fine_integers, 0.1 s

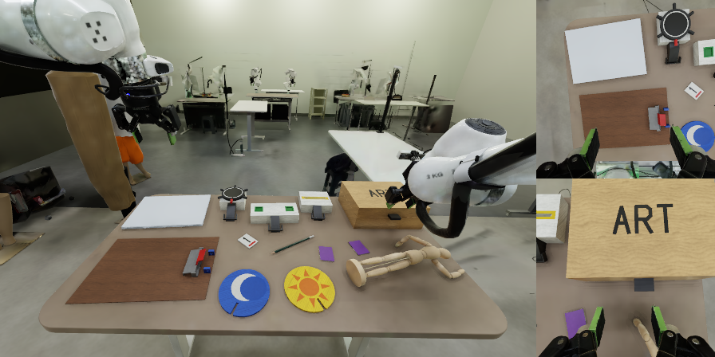R 512 -428 149, 47 0 -88, 2 -100 1, 57. L 477 312 363, 26 1 -97, 2 -100 0, 82. Camera -87 5 555, 89 0 -46, 1 -100 1
51224,-42826,14904,30436,304,7550,5731,47732,31222,36303,-31093,-249,-4125,8223

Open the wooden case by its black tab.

51837,-45303,11742,30411,271,8099,5757,47733,31240,36303,-31093,-247,-4117,8223
